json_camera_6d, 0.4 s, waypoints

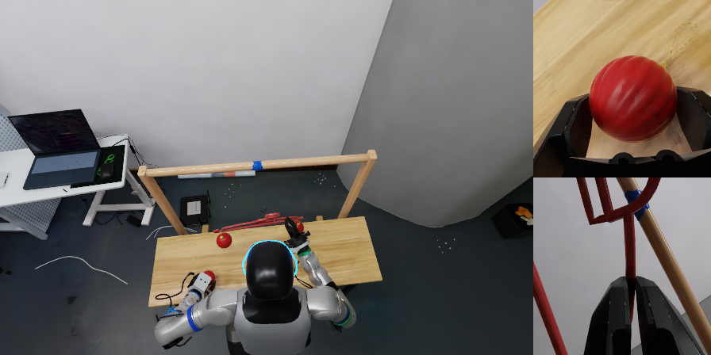R 76 156 1034, -46 -88 12, 46 -35 -81, 7. L -243 416 1174, 23 -26 94, 86 50 -7, 60. Camera 1238, -1 -55 -83
{"right": {"position": [0.076, 0.156, 1.034], "rotation": [-0.756, 0.320, -0.571, 0.465, -0.352, -0.812], "gripper": 0.007}, "left": {"position": [-0.243, 0.416, 1.174], "rotation": [0.448, -0.829, -0.336, 0.865, 0.497, -0.075], "gripper": 0.060}}

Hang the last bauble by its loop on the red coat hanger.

{"right": {"position": [0.076, 0.156, 1.034], "rotation": [-0.756, 0.320, -0.571, 0.465, -0.352, -0.812], "gripper": 0.000}, "left": {"position": [-0.240, 0.417, 1.175], "rotation": [0.457, -0.825, -0.332, 0.856, 0.509, -0.088], "gripper": 0.052}}
